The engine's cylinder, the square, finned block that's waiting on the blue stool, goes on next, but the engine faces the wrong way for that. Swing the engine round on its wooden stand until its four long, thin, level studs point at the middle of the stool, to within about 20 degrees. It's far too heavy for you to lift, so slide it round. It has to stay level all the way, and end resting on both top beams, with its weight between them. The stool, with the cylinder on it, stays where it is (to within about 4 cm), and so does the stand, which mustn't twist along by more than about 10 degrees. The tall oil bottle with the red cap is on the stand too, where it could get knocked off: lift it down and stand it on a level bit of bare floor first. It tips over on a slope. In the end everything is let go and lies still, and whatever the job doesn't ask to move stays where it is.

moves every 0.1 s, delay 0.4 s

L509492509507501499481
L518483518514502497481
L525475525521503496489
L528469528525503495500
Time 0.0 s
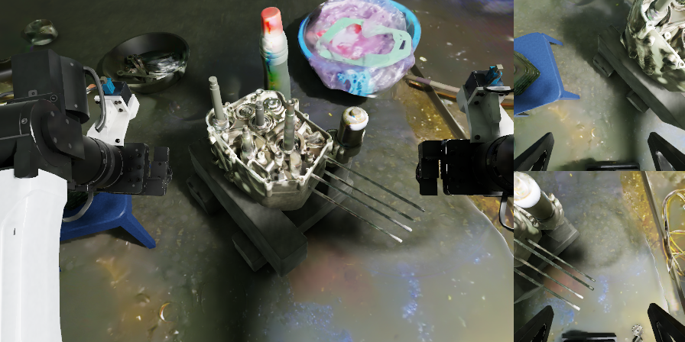C554 R566608324500587550600501497095 L450609330503587549600501491094

L528465529527502494500
L528463532528501494500
L528463534528501494500
L527462535529501494500
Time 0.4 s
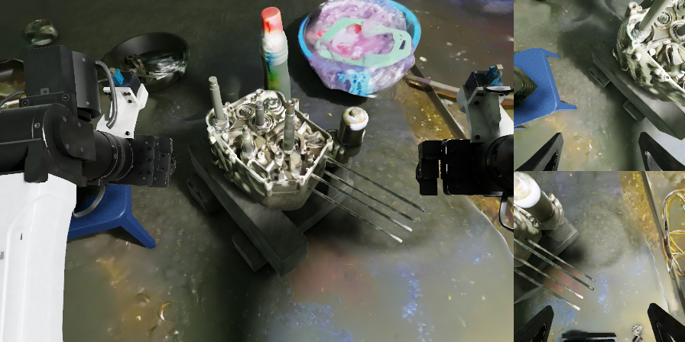C554 R566608324500587550600501497095 L456605336506580559599501488076

L526465538527500494500
L526468540526499494500
L524470538523499495500
L523477540520499495500
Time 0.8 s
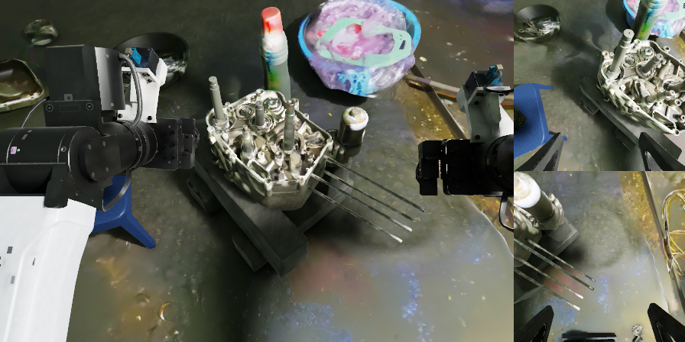C554 R566608324500587550600501497095 L466599345514564576598500482076

L523482542517498495500
L523486541516498496500
L525487541515499496500
L525486541516499496500
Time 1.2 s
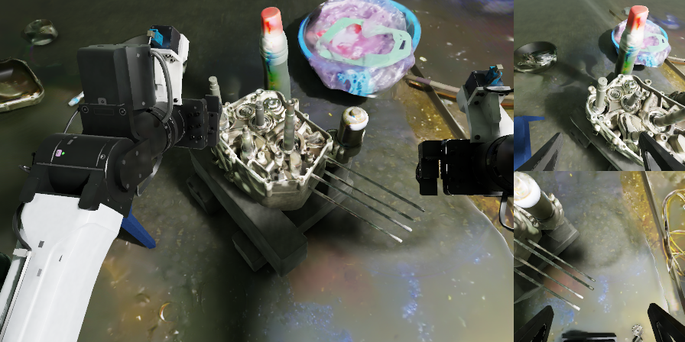C554 R566608324500587550600501497095 L475594355518547586598501480076

L524485540516499495500
L525485539516499495500
L525485538516499495500
L523485536515499495500
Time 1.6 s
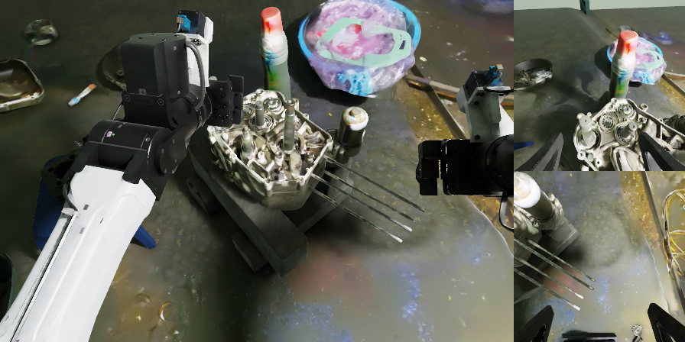C554 R566608324500587550600501497095 L483594368520538590598501478076

L516483527512499496500
L514486523510499496500
L513488520508500496500
L514490519508500496500
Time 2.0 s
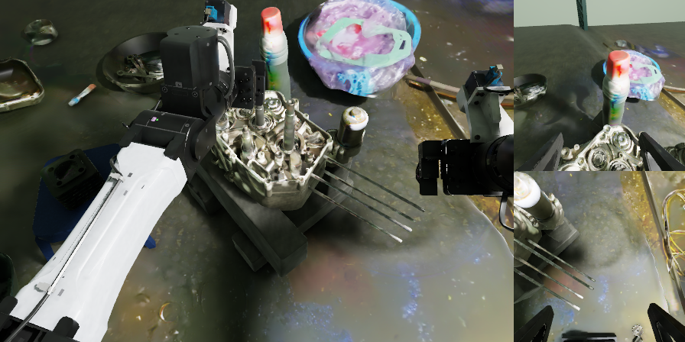C554 R566608324500587550600501497095 L491594380521526594597502477076

L512492517506500497500
L511494514505500497500
L509495512504500498500
L509494511504500498500
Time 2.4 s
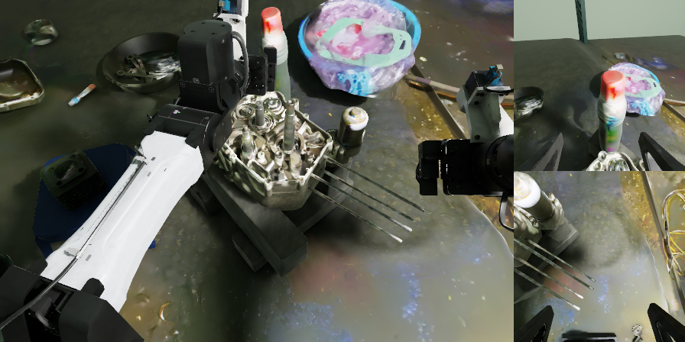C554 R566608324500587550600501497095 L495592386522518596597502477076

L508489510505500497500
L508483509507500497500
L506482508507500497500
L504483506506499497500
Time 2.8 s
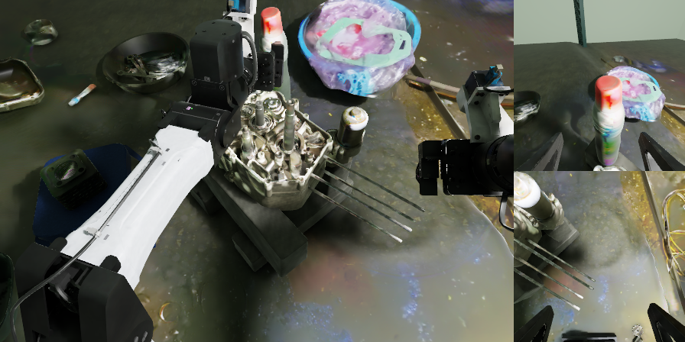C554 R566608324500587550600501497095 L497595390523518596597502477076

L503484504505499497500
L502485503505499498500
L502485503505499498500
L502486503504499498500
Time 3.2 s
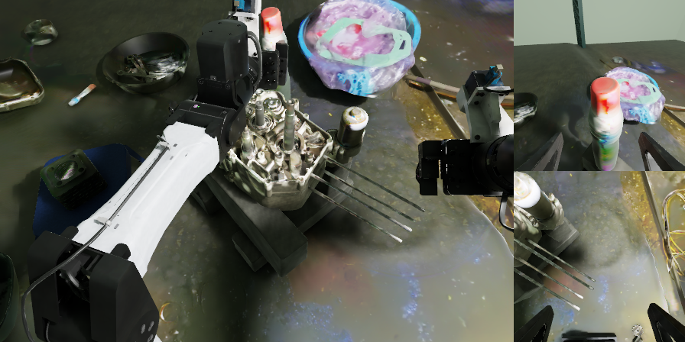C554 R566608324500587550600501497095 L499594392523515596597501476076

L502487503504499498500
L501489502503500498500
L500493501
L500497501
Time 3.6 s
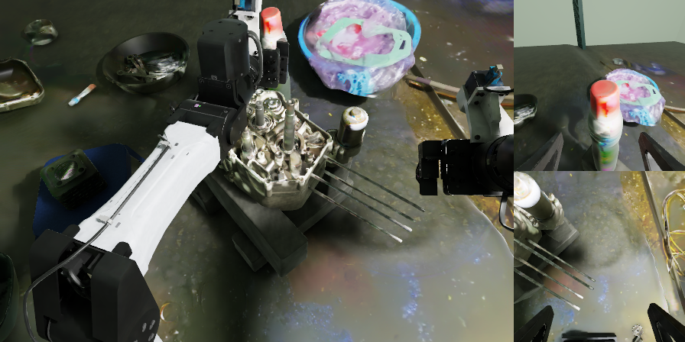C554 R566608324500587550600501497095 L499593392523514596597501477076

hold
hold
hold
hold
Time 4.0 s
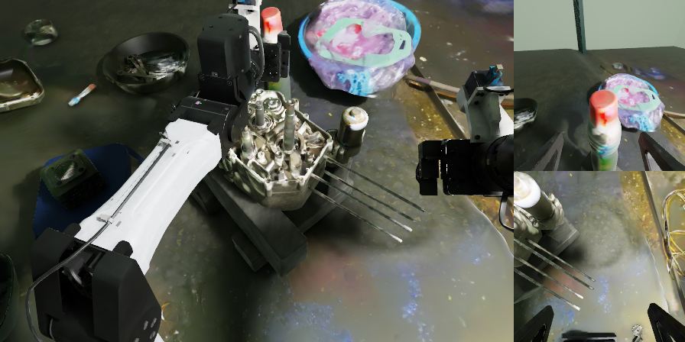C554 R566608324500587550600501497095 L500590393523511597597501477076

hold
L506502513
L510503524
L512505529
L510511526500500501500
L507512520
L505509516
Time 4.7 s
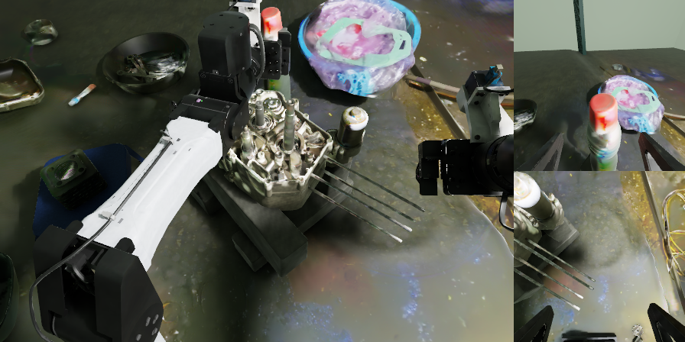C554 R566608324500587550600501497095 L501589396523509597597500477076

L504504513502500500500
L503500508
L502499506
L502499507
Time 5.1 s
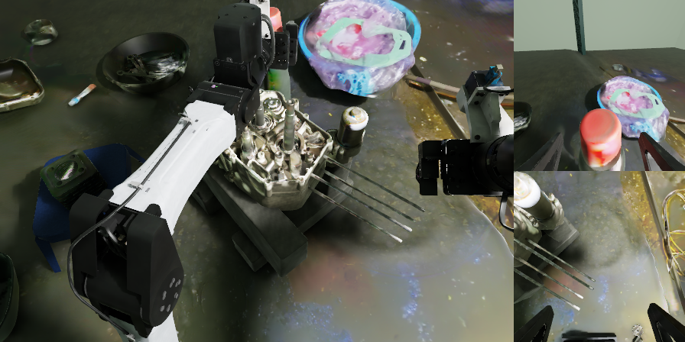C554 R566608324500587550600501497095 L504594404523511597597500477076

L503500508502500500500
L503503509
L503505509501501500500
L502504506
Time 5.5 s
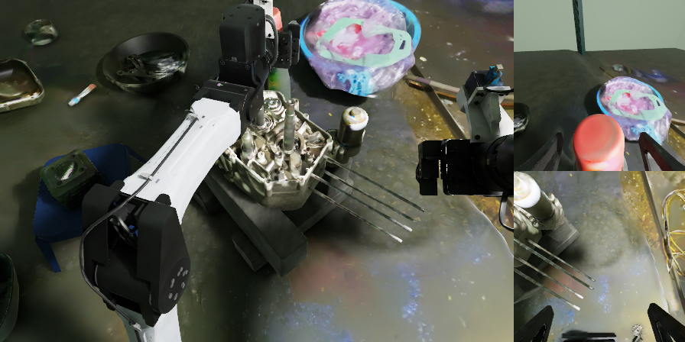C554 R566608324500587550600501497095 L505594406523510597597500477076

L501501503
hold
hold
hold
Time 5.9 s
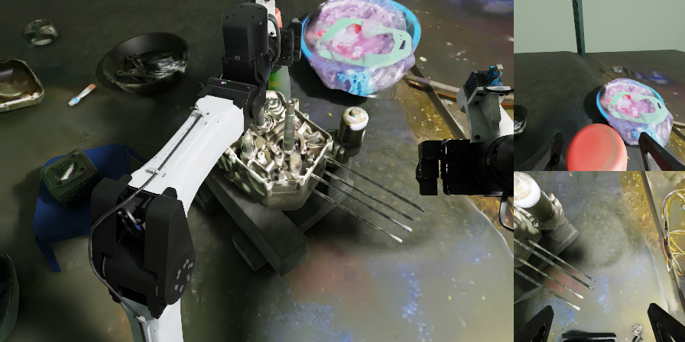C554 R566608324500587550600501497095 L506596409523509597597500477076

hold
L499500501501500500493
L499500501501500500493
L499501501501500501486
L499502501500500501486
L500503500499500501486
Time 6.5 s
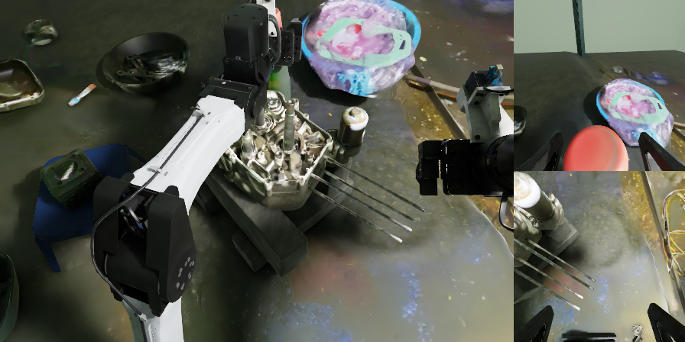C554 R566608324500587550600501497095 L506595409523508597597500477073

L500504500499500501486
L500504500499500501486
L500504500499500501486
L500504500499500501486
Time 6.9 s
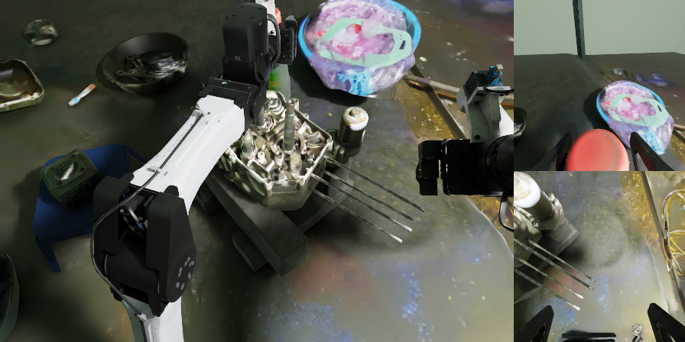C554 R566608324500587550600501497095 L505594410523507597597500477055

L501504500499500501486
L501504500499500501486
L501504500499500501493
L501504500499500501493
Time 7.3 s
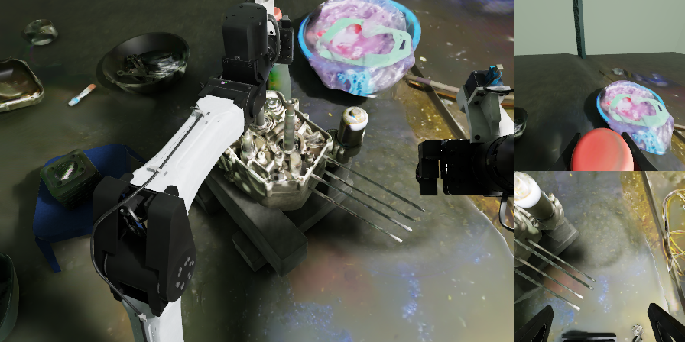C554 R566608324500587550600501497095 L505594410523507597597500477040

L501504500499500501493
L501503500
L501503500
L500503500
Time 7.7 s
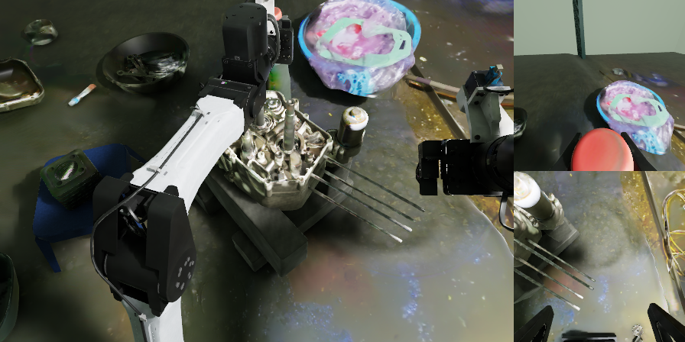C554 R566608324500587550600501497095 L505594410523507597597500477039

L500503500
L500503500
L500503500
L500503500
L500503500
L500503500
L500503500
L500503500
L500503500
L500498502
L500493503
L499484506
L498474507
L484461509501498498490
L470448510503496497490
L455444507505494496490
L444441504508492496490
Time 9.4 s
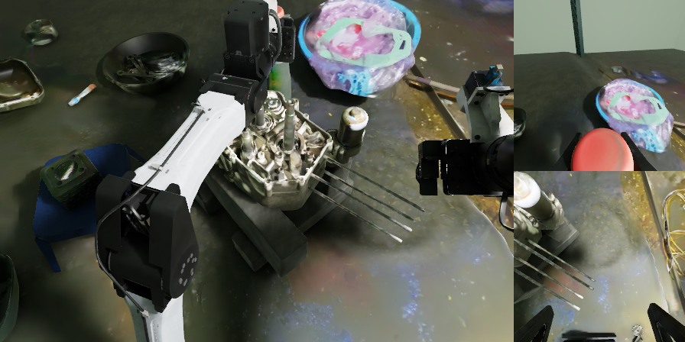C554 R566608324500587550600501497095 L507594411524511596597502475039

L458441498512494495490
L464437495515495494490
L479436493516497494490
L471434490517496494490
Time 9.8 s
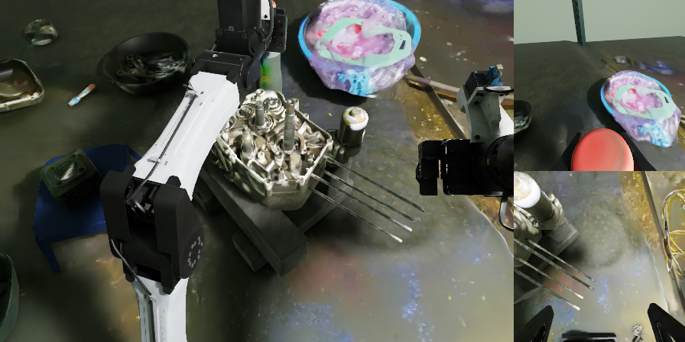C554 R566608324500587550600501497095 L497595416520521596598503479039

L471434489517496494490
L474434489517496494490
L464432487517494495490
L474428485519496494490
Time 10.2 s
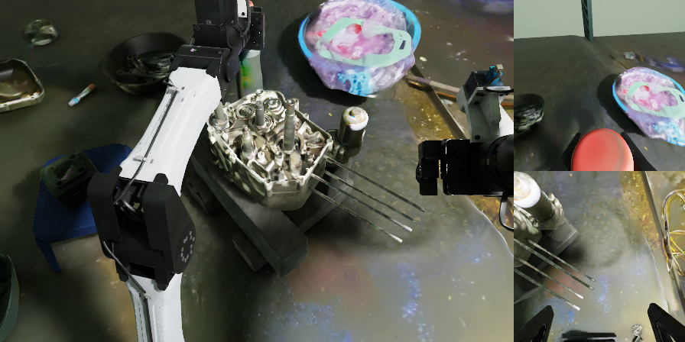C554 R566608324500587550600501497095 L491595417518523596598502481039

L483424484521497493490
L491419483522499492490
L495414482523499492490
L496410482524499492490
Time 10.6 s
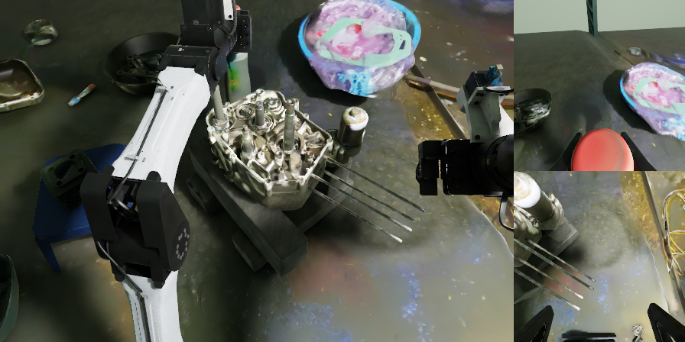C554 R566608324500587550600501497095 L483599418513528595599504485039

L496410482524499492490
L497413482524500492490
L497419485522500493490
L483432488520498494490
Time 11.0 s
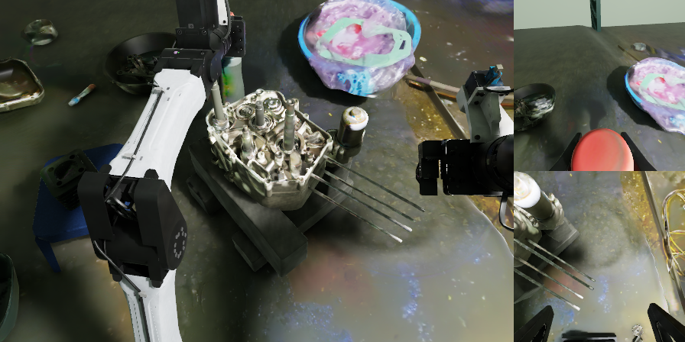C554 R566608324500587550600501497095 L481600418512529595599504486039

L483452494515498496490
L471473497510496498490
L462491500505495499490
L457500500503495499490
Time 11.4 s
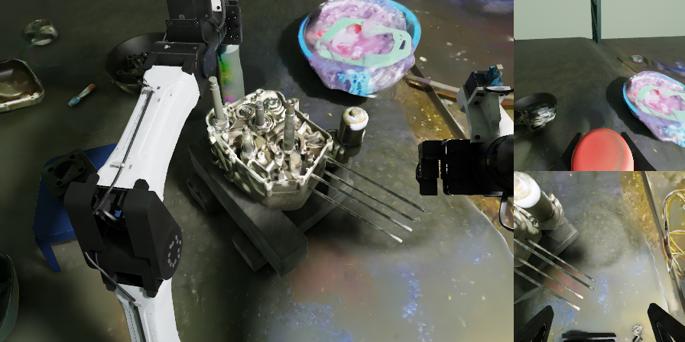C554 R566608324500587550600501497095 L480585414513517598599501487039

L469504501502497500490
L471502496503498500490
L472499491503499500490
L470497488504499500490
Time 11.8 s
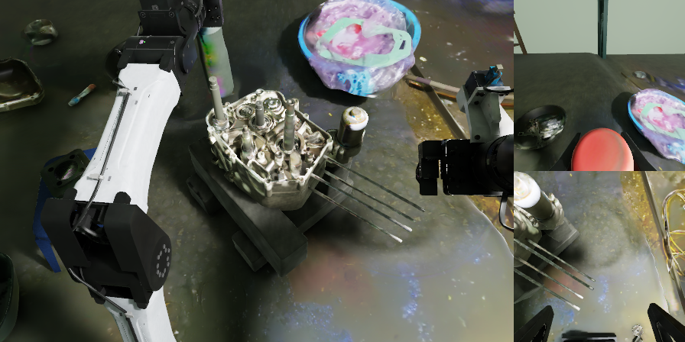C554 R566608324500587550600501497095 L469577411507510599600500493039

L476494491505499500490
L480494490505499500490
L488498489504500500490
L493502489503501500490
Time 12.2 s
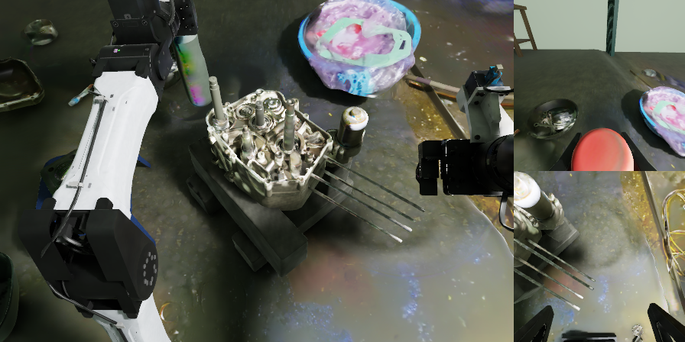C554 R566608324500587550600501497095 L459579408503513599600500497039

L493502490503501501490
L492501494504500501490
L493501496504500501490
L494501498504500501490
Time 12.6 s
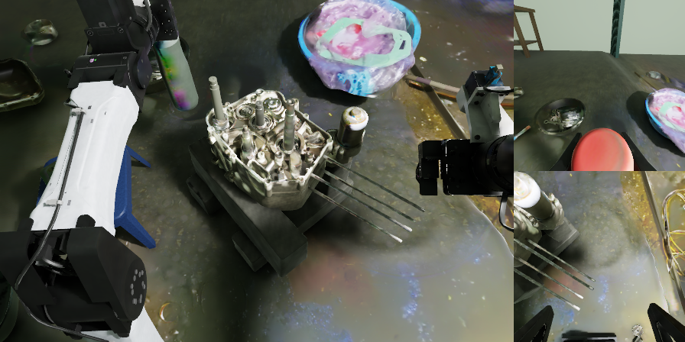C554 R566608324500587550600501497095 L453577402500511599600500500039

L495502499503501501490
L494502499503501501490
L494502498503501501490
L496502500503501501490
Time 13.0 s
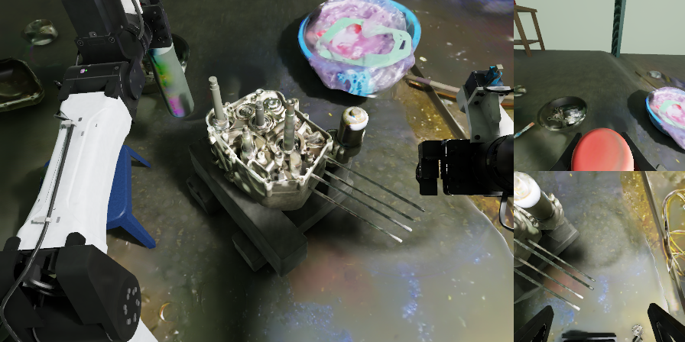C554 R566608324500587550600501497095 L451577398499511599600499501039

L498502503503501501490
L499502506503501501490
L499503507503501501490
L499504507
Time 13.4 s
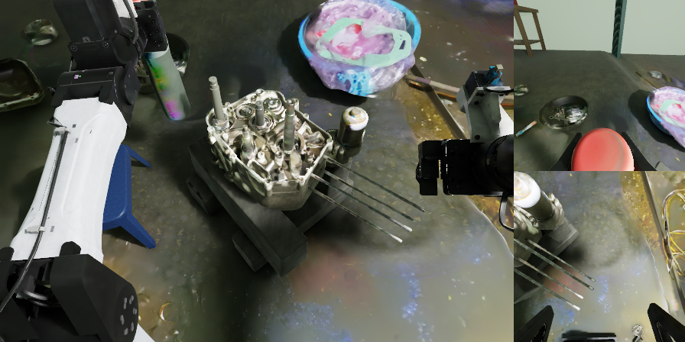C554 R566608324500587550600501497095 L449577396499511599600499502039

L499504507
L499504506
L499503505
L500502504
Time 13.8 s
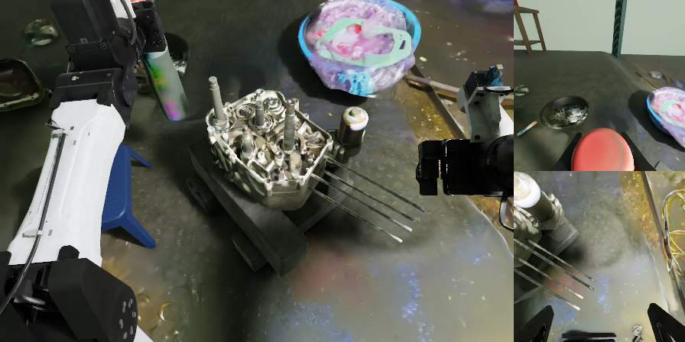C554 R566608324500587550600501497095 L449576396499510600600499501039

L500503504
L500505504
L500507504
L500507503
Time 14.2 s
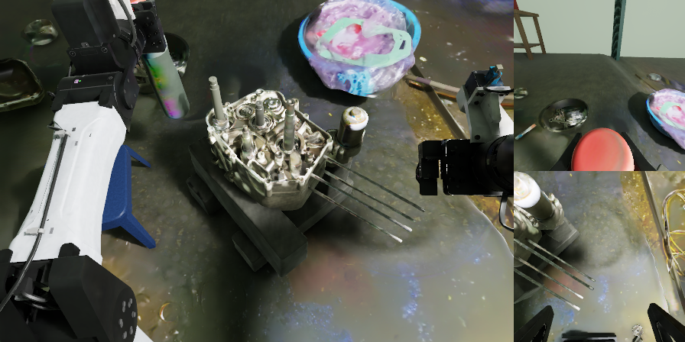C554 R566608324500587550600501497095 L449576396499507600600500501039

L500508503
L492508490498499500490
L484508477498498500490
L478505464498497500490
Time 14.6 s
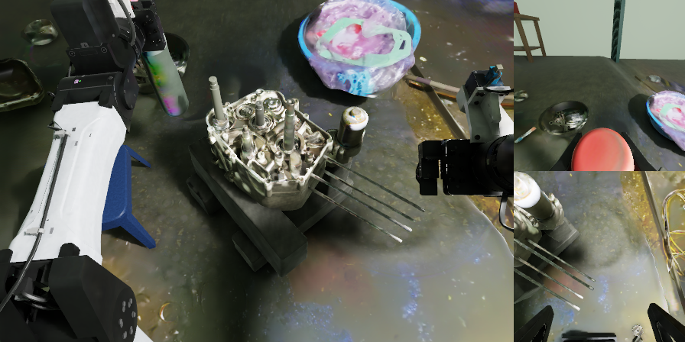C554 R566608324500587550600501497095 L449575396500506600600500500039

L483489465502497500490
L489475457505498500490
L493473453506499500490
L492483448504499500490
L492487462503499500490
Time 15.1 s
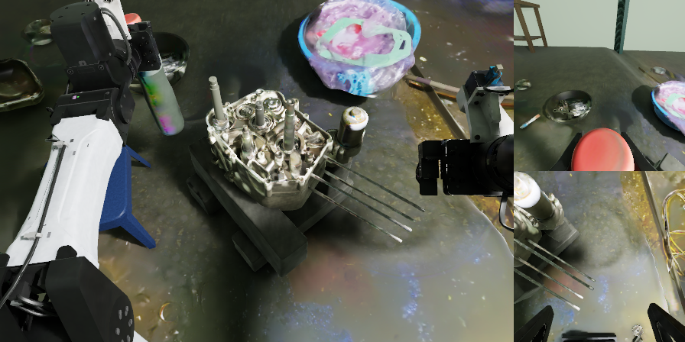C554 R566608324500587550600501497095 L442585392496513599600500504039

L493491463
L496495461501500500490
L495501453500499500490
L498496462
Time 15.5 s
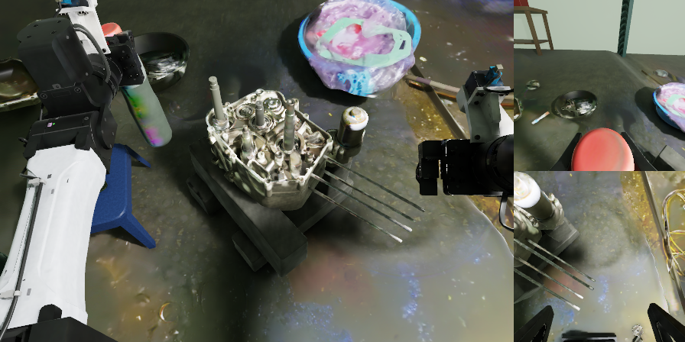C554 R566608324500587550600501497095 L440580380494509599600500506039

L498494461
L497497460501499500490
L494504453
L497503464
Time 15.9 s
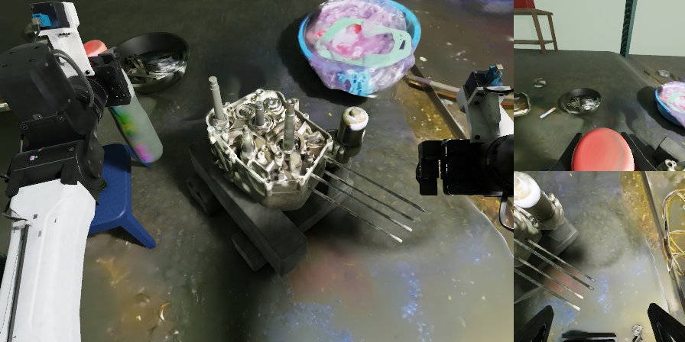C554 R566608324500587550600501497095 L436581368491508599600500509039

L494504466498499499490
L491507466
L485515460497499499490
L480517460497499499490
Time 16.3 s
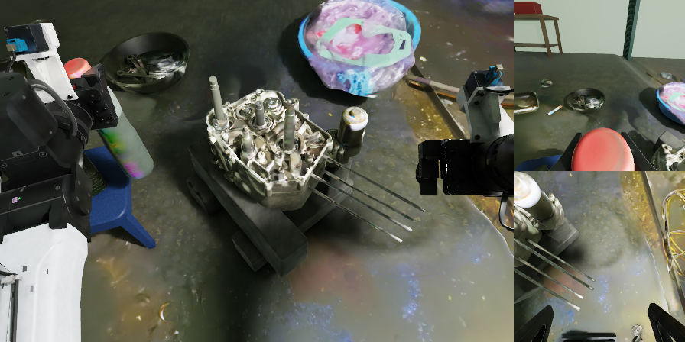C554 R566608324501587550600501497095 L434580356488506599599500512039

L481516464497500499490
L481516468497502498490
L491514479497503498490
L492515480498504498490
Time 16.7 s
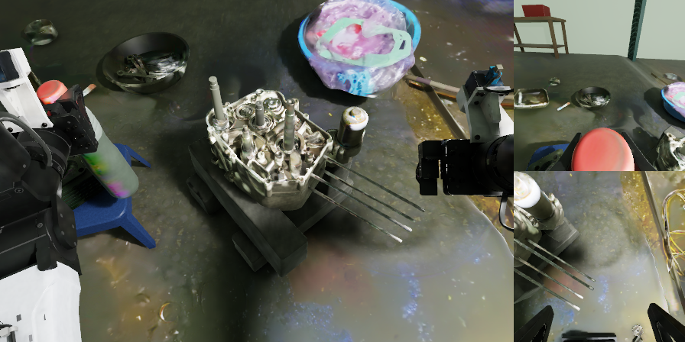C554 R566608324501587550600501497095 L428581347485505599599500515039

L490515477498504498490
L484515471499504498490
L489509479
L494509481500505500490
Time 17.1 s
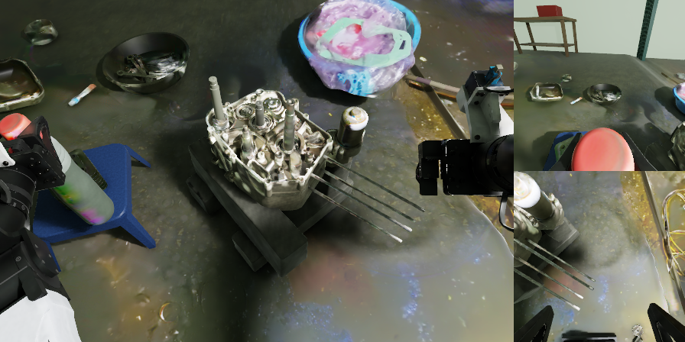C554 R566608324501587550600501497095 L418584336480506598598500520039

L494511481500506500490
L486515475500504499490
L489512482
L495521490499505499490
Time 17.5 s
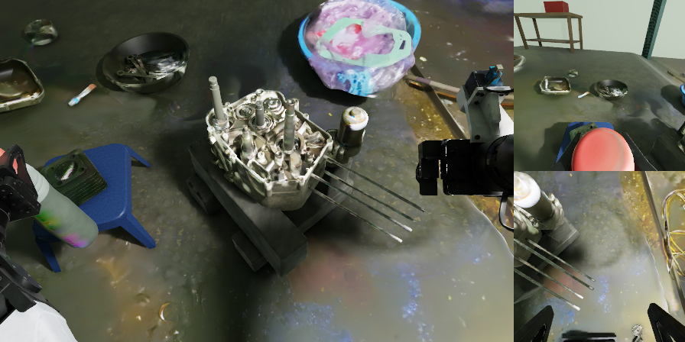C554 R566608324501587550600501497095 L410588328477506597597499523039

L497531495499506498490
L492543493499504496490
L488548492499502496490
L489546494499502498490
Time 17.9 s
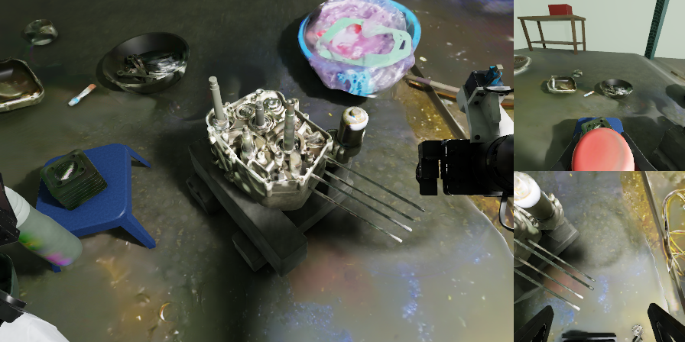C554 R566608324501587550600501497095 L404591320475505597597501525039

L491542495
L496527497
L499528498
L502529500
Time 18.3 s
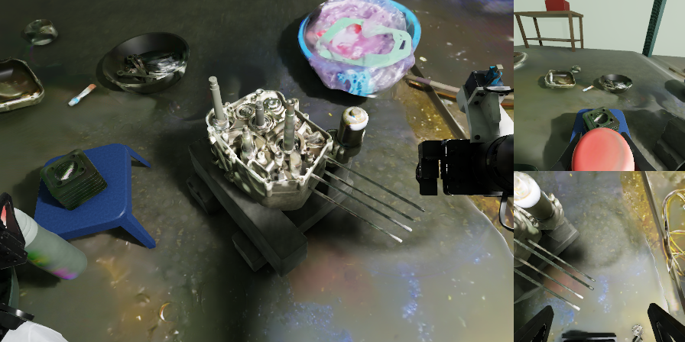C554 R566608324501587550600501497095 L400606317476506597597498524039

L502535500
L501530500500501496490
L502524500500501497490
L502518500
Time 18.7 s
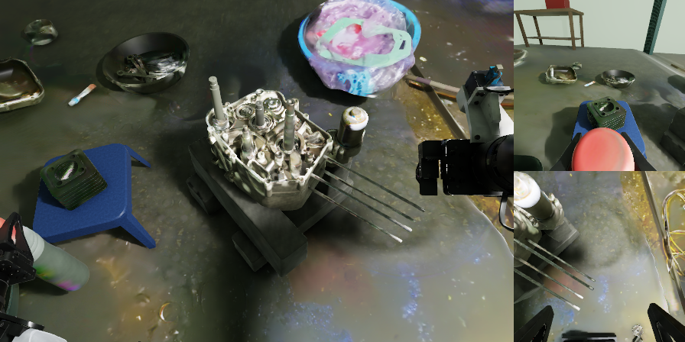C554 R566608324501587550600501497095 L398615316477505597597501523039

L502519500
L502517500499501496490
L502516500499501495490
L502514500499501495490
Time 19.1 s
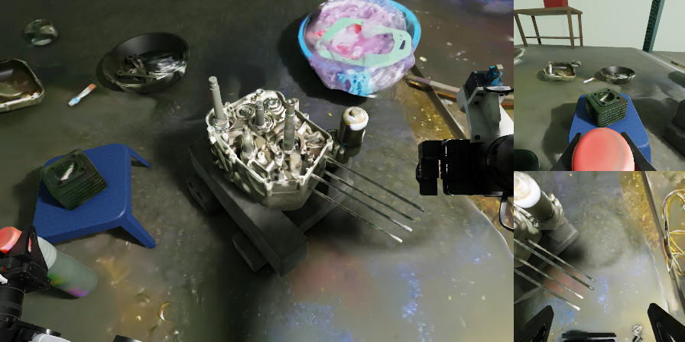C554 R566608324501587550600501497095 L398623316477505597597501523039

L502516500499501495490
L502515500499501494490
L502516500499501494490
L502516500499501494490
